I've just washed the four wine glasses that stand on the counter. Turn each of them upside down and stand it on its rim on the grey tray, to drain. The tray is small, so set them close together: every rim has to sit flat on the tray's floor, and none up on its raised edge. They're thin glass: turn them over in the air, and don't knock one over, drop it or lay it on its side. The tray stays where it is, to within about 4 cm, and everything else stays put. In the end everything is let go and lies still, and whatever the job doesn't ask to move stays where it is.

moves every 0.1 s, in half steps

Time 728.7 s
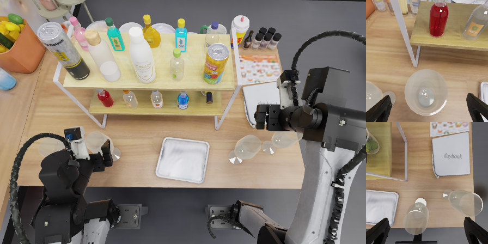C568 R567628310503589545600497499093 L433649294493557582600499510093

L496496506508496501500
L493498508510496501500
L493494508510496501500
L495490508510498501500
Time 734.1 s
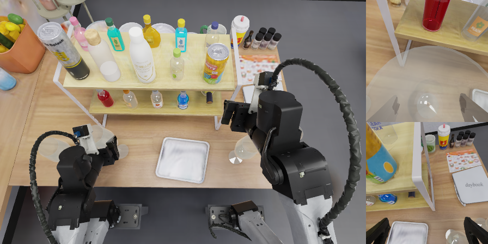C568 R543618314496561579599515494093 L437658301500556583597481512076

R438456524538506527500 L547432523519500459500
R433466520534504524500 L545434523519500461500
R433474512534506526500 L552430525519500455500
R436480504534510528500 L554420530521500451500
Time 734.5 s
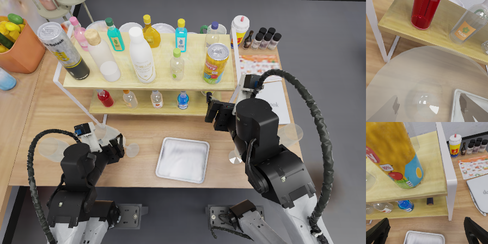C568 R530618315489550586597524499093 L443657302509557582593465514076

R450480499530510526500 L546418529523500457500
R463488484530514532500 L554412530525500454500
R472496470532520538500 L560406530523500449500
R482496471526518534500 L550412527523500457500
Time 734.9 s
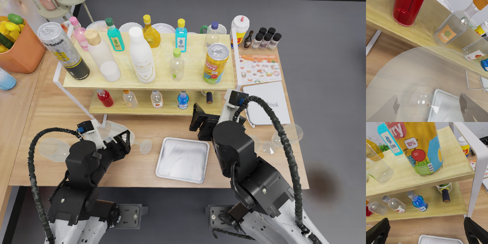C568 R521622311484540590594534501093 L450654303520553582584448513076

R492492471523520542500 L552404529525500454500
R502490474523522550500 L558398530525498448500
R500502466520520557500 L570386529528500442500
R498502464518516561500 L576376529530500436500
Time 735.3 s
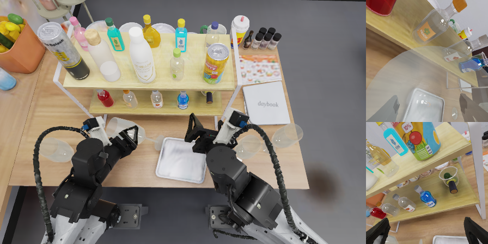C568 R519626305482530594586552500093 L459651305532547582572431512076

R500494472514514565500 L570368527530496434500
R500492476512512567500 L565364524531494432500
R495492480508508567500 L559364520529494432500
R493492480506506567500 L553364516526496434500
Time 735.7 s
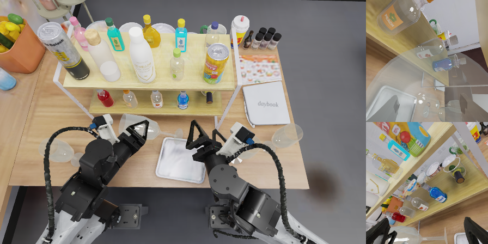C568 R518628300478520596567574500093 L469644306543536583551415510076

R491490479504504566500 L545368511526496436500
R491492479502500566500 L542370507524498437500
R491494481500498564500 L538376504524498441500
R491492481500498564500 L534380502522498445500
